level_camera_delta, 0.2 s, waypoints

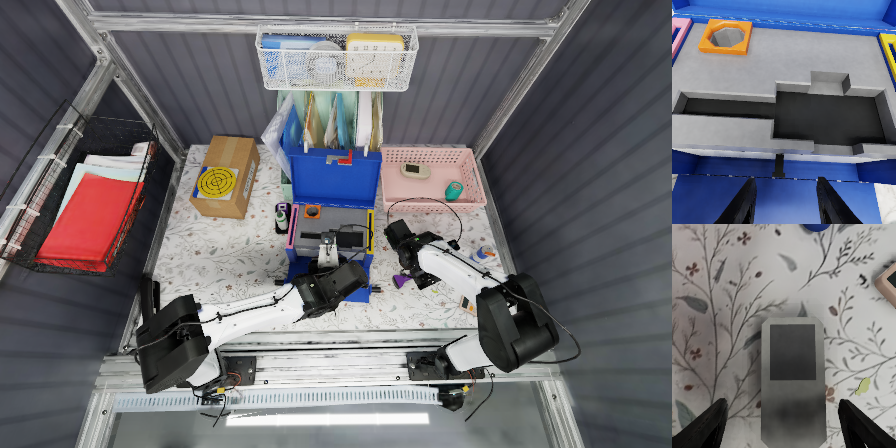R 278 807 275, 46 87 19, 36 1 -93, 79. L -5 740 276, 5 64 77, 100 -5 -2, 45. Camera 850, 1 89 46, 100 -1 0

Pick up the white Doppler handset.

R506522494498499499501 L494516484491504507499
